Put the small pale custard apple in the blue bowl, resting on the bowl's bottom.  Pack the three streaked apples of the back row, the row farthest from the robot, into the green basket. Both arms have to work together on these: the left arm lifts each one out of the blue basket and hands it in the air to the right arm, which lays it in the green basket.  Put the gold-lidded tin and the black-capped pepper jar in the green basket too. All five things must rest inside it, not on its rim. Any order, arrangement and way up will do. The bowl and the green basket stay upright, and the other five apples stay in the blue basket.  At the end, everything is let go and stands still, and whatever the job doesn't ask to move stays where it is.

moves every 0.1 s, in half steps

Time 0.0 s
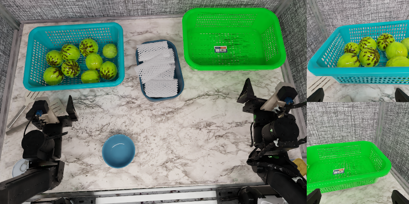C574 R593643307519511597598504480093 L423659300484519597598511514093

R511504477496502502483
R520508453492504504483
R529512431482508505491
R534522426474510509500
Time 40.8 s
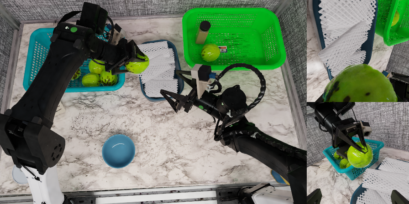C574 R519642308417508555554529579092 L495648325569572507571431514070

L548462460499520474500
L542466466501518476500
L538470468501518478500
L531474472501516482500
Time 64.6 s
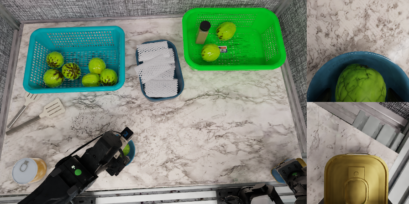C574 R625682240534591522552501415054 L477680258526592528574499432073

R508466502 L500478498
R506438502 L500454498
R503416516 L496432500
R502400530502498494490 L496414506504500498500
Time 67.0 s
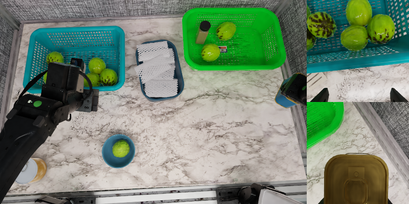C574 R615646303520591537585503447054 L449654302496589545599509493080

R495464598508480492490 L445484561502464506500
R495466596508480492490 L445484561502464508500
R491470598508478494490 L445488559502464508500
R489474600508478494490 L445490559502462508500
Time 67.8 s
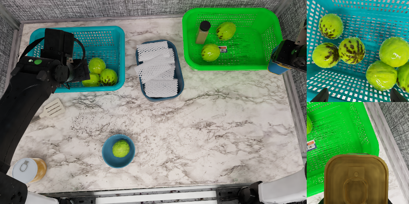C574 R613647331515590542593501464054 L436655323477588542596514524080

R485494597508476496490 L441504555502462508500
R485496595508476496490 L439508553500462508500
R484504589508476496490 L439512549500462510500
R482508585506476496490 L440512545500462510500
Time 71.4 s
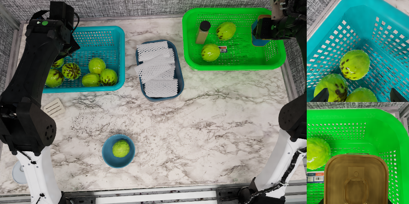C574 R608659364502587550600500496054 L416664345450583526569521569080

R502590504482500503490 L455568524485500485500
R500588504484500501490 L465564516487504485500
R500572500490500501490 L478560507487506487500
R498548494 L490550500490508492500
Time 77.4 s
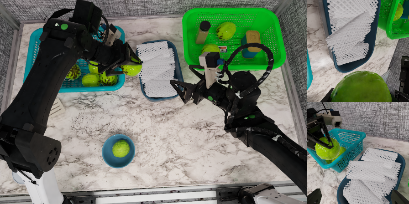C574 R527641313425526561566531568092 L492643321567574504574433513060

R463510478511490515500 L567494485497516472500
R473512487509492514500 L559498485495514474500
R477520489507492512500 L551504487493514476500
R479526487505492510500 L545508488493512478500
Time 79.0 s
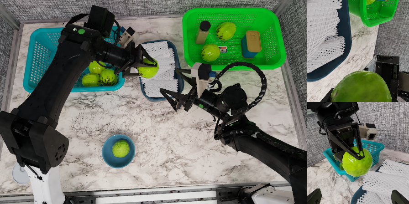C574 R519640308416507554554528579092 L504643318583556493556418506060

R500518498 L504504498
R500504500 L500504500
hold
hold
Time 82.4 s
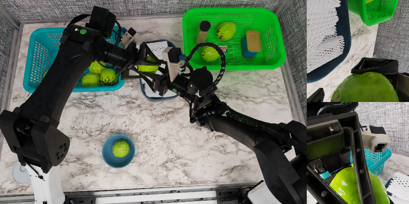C574 R500642321416509554554530579058 L505643318583555492556417505092

R530506494 L480488501
R557512491 L460474502
R579516492496500496490 L442468493502498502500
R590502498496500496490 L429466484506498502500
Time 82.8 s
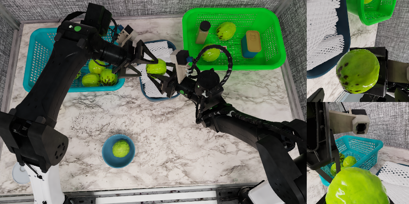C574 R507647321418513556556532576058 L503641318583556492556417505092

R584480506494502492490 L424480464511494511500
R576480508489502487490 L426486448519490517500
R574496512481504481490 L432496449529488523500
R573504518475504479490 L436504467539484526500
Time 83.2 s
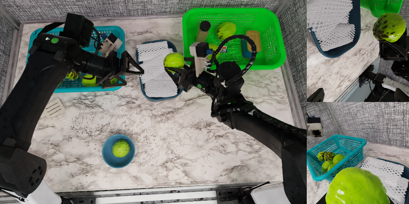C574 R523646326423521560563534570058 L491639308578563500563422503092

R575506522473506477490 L431520485543482528500
R575506520471506477490 L426532492541480530500
R575506516471504477490 L426536498541478530500
R575508516469504478490 L426536500542478532500
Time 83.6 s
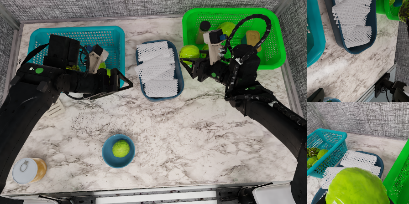C574 R536646333431537562572535559058 L481644302568572517573432496092

R575508514469504478490 L426534502542478532500
R574514512469506478490 L426532504542478532500
R574524512465506478490 L424532506542478532500
R576540512463506476490 L422534506542478534500
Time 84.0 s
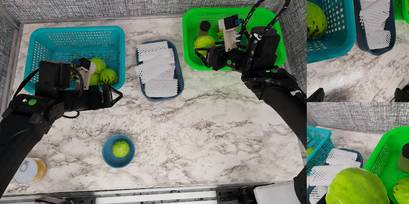C574 R549644340439549562579534551058 L471650297554576535583445493092

R580550512461508476490 L421536510542480534500
R582550508461510476490 L421534514542480534500
R582548508461510476490 L421536518542480534500
R582542508461510476490 L421534520542478534500
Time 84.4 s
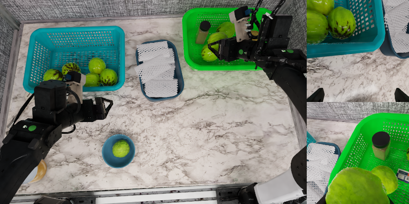C574 R562648346450565558586532539058 L461658294539577551591459492092

R584544506461510476490 L423534524544478534500
R582546502461510478490 L424530528544478534500
R557542489469506484490 L442512529537484526500
R549540486471504485490 L448504531537484524500
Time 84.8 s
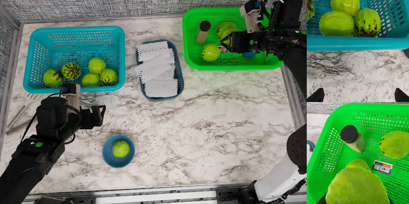C574 R574652350461576552592527529058 L453666294524573564596473495092

R543534486471504487490 L452496534537486524500
R544526496475504487490 L455504526533484524500
R538528492475506487490 L459504524531484522500
R537528484475506489490 L463498524529486521500
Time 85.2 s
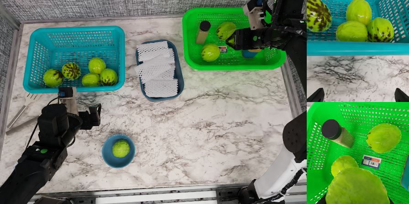C574 R580654352468583546594523523058 L448668296513566574599483498092

R529526483477506489490 L467500522527486519500
R523524485478504491490 L473500521523488517500
R519520483480502493490 L479500515519490515500
R517518485480504493490 L481500513519490515500
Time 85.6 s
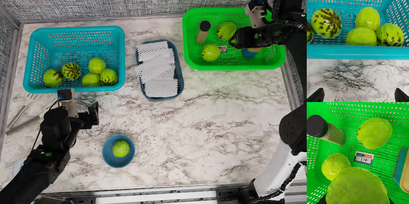C574 R583656353474587542596520519058 L445669298505560580599490501092

R519518485478506491490 L481500513521490517500
R521520485476506491490 L479506511523488519500
R517520483476506493490 L479502511521488517500
R509520476480504495490 L483494511517490513500
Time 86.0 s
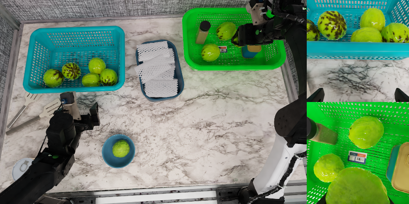C574 R586657354479590538598516515058 L443671298499555584600497504092

R503518472482502499490 L485484513516492509500
R501514474486502499490 L490488509512494507500
R501512480490500501490 L492496504506496504500
R499510484492500502490 L492502500
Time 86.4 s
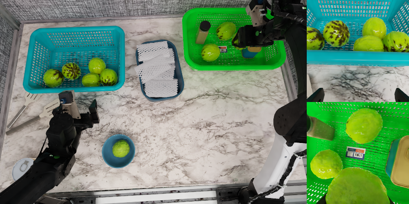C574 R586658353481592535598515514058 L443669300496550586600498505092

R499508488492500502490 L494504500
R497508490494500502490 L496504500
R498506494 L496502500
hold
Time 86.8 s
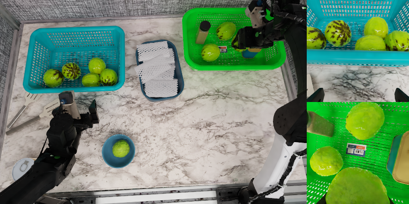C574 R586658351481593532598516513058 L442669299495550587600500506092

hold
hold
R498526506502500502490 L500514508
R495550514506500502490 L499530516
R495568514506502502490 L501540524
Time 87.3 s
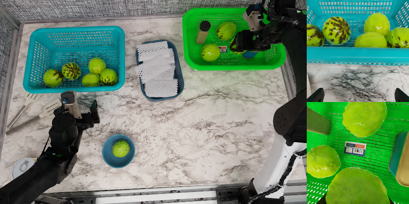C574 R586663351481593530598516513058 L442672300495551586600500506092

R495564518510504502490 L503534528
R497546524514502501490 L500516536508500498500
R497538526516502501490 L502502542510502497500
R499526526514500501490 L502492548510502497500
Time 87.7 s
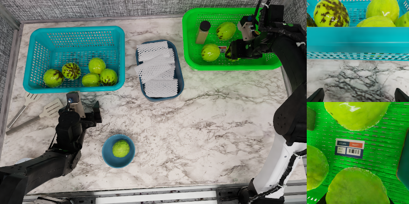C574 R586676350481593530598517511058 L442681302493554584600502507092

R499524522512500501490 L503484550510502495500
R499520514508500500490 L506484546508502496500
R498526502502500502490 L504488538506502496500
R498520500 L504490530504504496500
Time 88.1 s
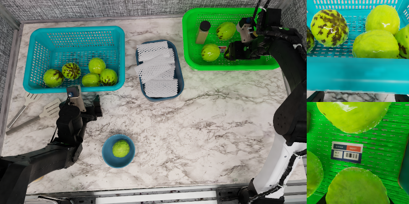C574 R586679351481593532598517511058 L442680308494551586600501507092

R498512502 L503492526
R496508504 L503492522
R496506502 L503494522
R496506502 L503494520
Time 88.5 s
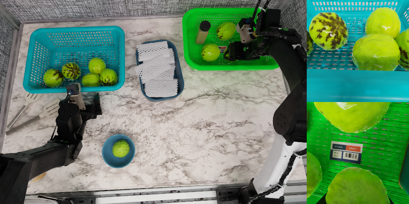C574 R586679351481593532598517511058 L442680309494551586600501506092

R498506502 L501492520
R496506502502500500523 L501492520
R498504502502500500523 L501494520
R498502500500500500520 L501496518
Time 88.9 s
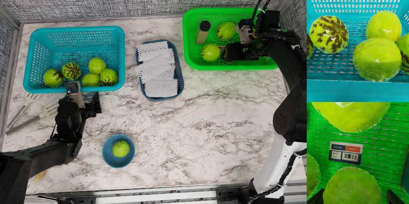C574 R586680351480592533598517511079 L441679311494550586600501506092

L501496518
R500470500 L501496518
R500444500 L501496518
R500416498 L501498518
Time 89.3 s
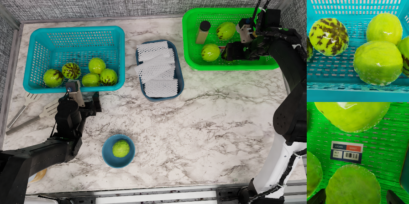C574 R586678352480593532598517510079 L441679312494550587600501506092

R500396494 L499498518
R499394472 L499498520
R498394452 L499496520
R500410456 L499496518
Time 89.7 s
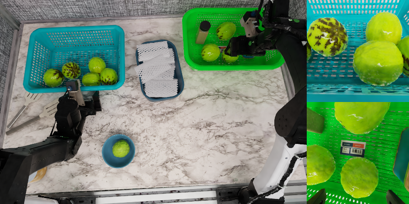C574 R586668350480593531598517510079 L441679313495550586600500505092

R500408458 L499496516
R500424458 L499496516
R500436454 L497494518
R500440458 L497494518
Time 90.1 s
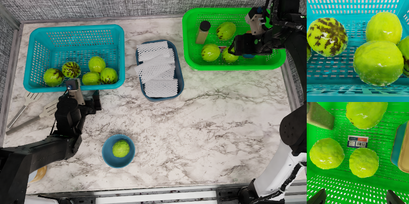C574 R586660345480593532598517510079 L441679314495550586600500505092

R500442464 L497494516
R500444468 L499496512
R499450470 L499496512
R501456474 L501496512
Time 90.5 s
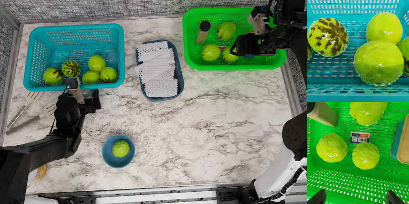C574 R585656343480593531598518510079 L441679315495550586600500505092

R501456476 L499496512
R501456476 L499496512
R501454474 L499496512
R501454476 L499496512
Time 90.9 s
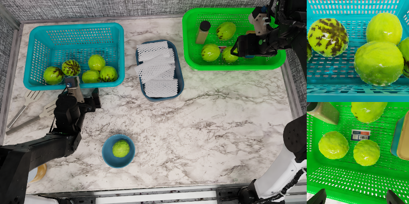C574 R585654341480593531598518510079 L440679316495550586600500505092

R503458480 L502498508
R503464484 L502498504
R503468486
R503468486
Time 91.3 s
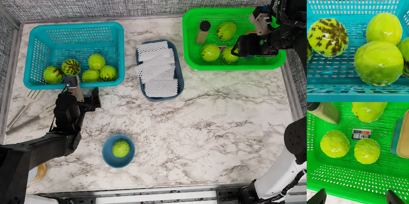C574 R585653340480593531598518510079 L440679316495550586600500505092

R503468486
R502470490
R502480492
R502494496
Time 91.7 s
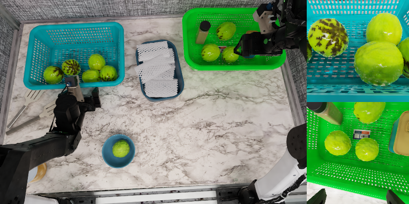C574 R585648339480592533598517511079 L440679316495550586600500505092

hold
R500506500
R500506502
R500506502
R500506502
R500504502
R500504502
R500504502
R500504502
R500504502
R500504502
R500504502
R500504502
R500504502
R500504502
R500504502
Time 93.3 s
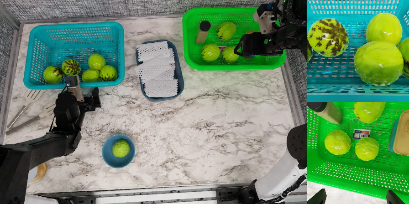C574 R586649339480592533598517511079 L440679316495550586600500505092

hold
hold
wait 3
L501492478
L502486454
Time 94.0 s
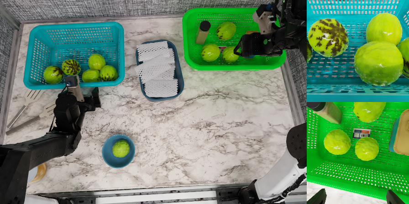C574 R586649339480593532598517511079 L440678316496550586600500505092

L503474430
L504466416
L504466420
L504476422492498502500
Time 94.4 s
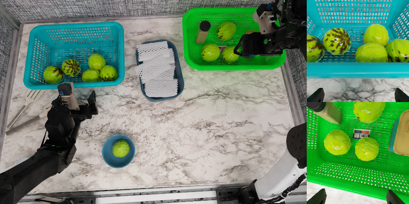C574 R586649339480593532598517511079 L441668307497544590600498504092

L501492430486496501500
L499504434482496503500
L495516440480496503500
L495524444480496503500
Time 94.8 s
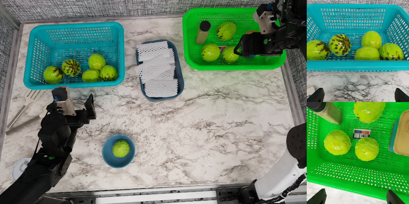C574 R586649339480592532598517511079 L442660302497543590600498504092

L494534454480496503500
L496540464482496503500
L496542470484496503500
L495538474486498503500
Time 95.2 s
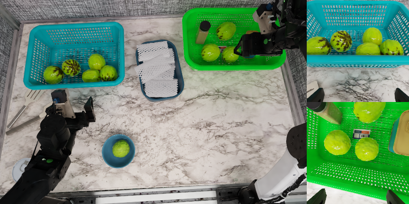C574 R586649339480592532598517511079 L441661300496545589600499505092

L495534474486498501500
L497534476488498501500
L497526480490498501500
L499514488
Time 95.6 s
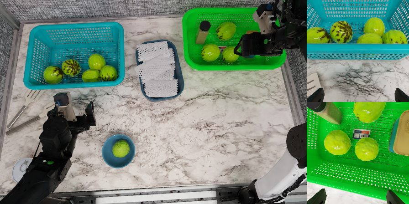C574 R586649339480592532598517511079 L441665297495550587600500506092

L498502496
hold
hold
hold
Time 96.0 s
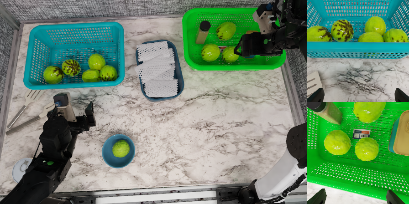C574 R586649339480592532598517511079 L441665296495550586600500506092

hold
hold
hold
hold
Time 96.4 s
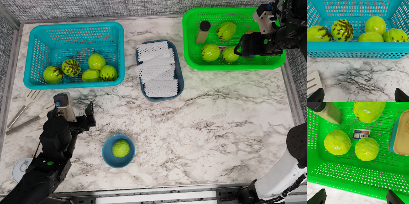C574 R586649339480592532598517511079 L441665296495550586600500506092

hold
hold
hold
hold
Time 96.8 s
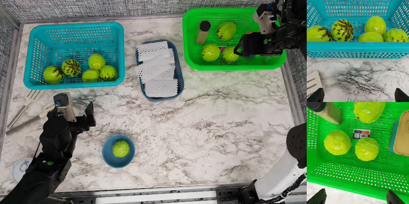C574 R586649339480592532598517511079 L441665296495550586600500506092

hold
hold
hold
hold
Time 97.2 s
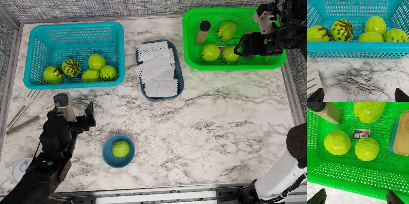C574 R586649339480592532598517511079 L441665296495550586600500506092

done
